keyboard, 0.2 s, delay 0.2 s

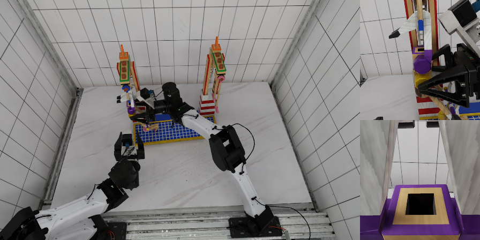R -198 727 529, -99 10 -12, -12 -1 99, 75. L -187 691 392, -13 -1 99, 99 10 13, 53. Camera 933, 0 83 55, 100 0 0

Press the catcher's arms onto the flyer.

R> r1 s1 x4
